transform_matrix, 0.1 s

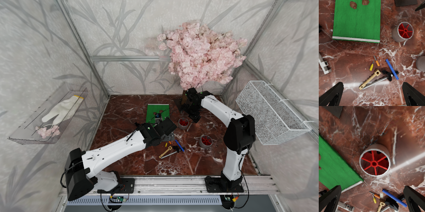R 394 -140 133, 13 15 -98, -64 -74 -19, 95. L 237 43 189, 50 -16 -85, 0 -98 19, 96. Camera -54 58 797, 64 0 -77, -1 -100 0
right matrix: 0.756 -0.642 0.129 0.394 -0.655 -0.742 0.146 -0.140 0.002 -0.195 -0.981 0.133; gripper: 0.095
left matrix: 0.869 0.001 0.495 0.237 0.093 -0.983 -0.161 0.043 0.486 0.186 -0.854 0.189; gripper: 0.096

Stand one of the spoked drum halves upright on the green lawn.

right matrix: 0.513 -0.852 -0.105 0.401 -0.821 -0.523 0.227 -0.134 -0.249 -0.031 -0.968 0.109
